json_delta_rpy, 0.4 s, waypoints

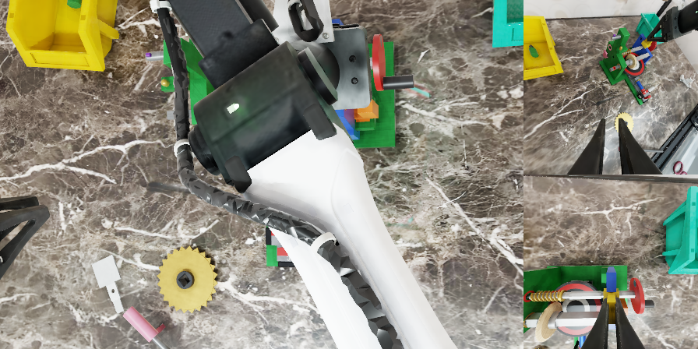R 454 -67 138, 43 -1 -90, 3 -100 2, 9. L 295 216 202, 50 -51 -71, -47 -84 27, 18. Camera 299 -189 692, 7 32 -95, 3 -95 -32

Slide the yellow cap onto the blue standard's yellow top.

{"right": {"position": {"x": 1.2, "y": 0.4, "z": 1.5}, "rotation": {"roll": 0.3, "pitch": -0.2, "yaw": -0.1}, "grip": 0.33}, "left": {"position": {"x": 0.3, "y": 0.2, "z": -0.2}, "rotation": {"roll": 0.0, "pitch": 0.1, "yaw": -0.3}}}
